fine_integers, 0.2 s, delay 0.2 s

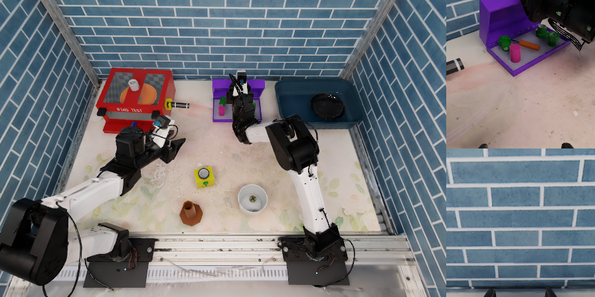R 598 -81 155, 100 0 8, 0 -100 0, 32. L 333 139 152, 73 -58 -37, -62 -78 0, 49. Camera -118 -8 833, 51 -1 -86, -1 -100 1
59776,-8079,15517,21271,-42,23096,3190,33342,13885,15246,22041,-7743,14944,4892

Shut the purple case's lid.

58612,-8082,15221,20117,-78,23990,5366,33341,13883,15247,22062,-7730,14915,4950
